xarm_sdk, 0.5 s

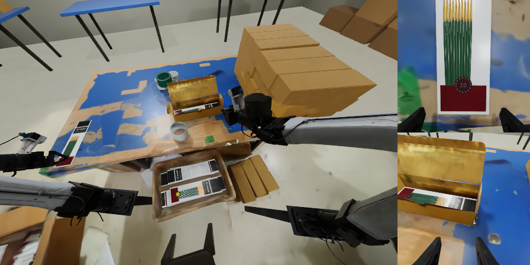R 413 -70 129, 79 45 -43, 50 -87 0, 43. L 136 726 45, 36 8 -93, 22 -98 0, 91. Camera 31 17 528, 52 8 -85, 8 -100 -4
right.set_servo_cartesian([412.7, -70.4, 129.0, 179.8, -64.8, 30.0])
right.set_gripper_position(387)
left.set_servo_cartesian([136.2, 726.5, 45.5, 180.0, -21.9, 12.5])
left.set_gripper_position(819)

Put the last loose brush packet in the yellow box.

right.set_servo_cartesian([412.5, -70.6, 128.8, 179.8, -64.8, 30.0])
right.set_gripper_position(383)
left.set_servo_cartesian([133.8, 720.6, 15.5, 179.9, -21.8, 12.7])
left.set_gripper_position(822)
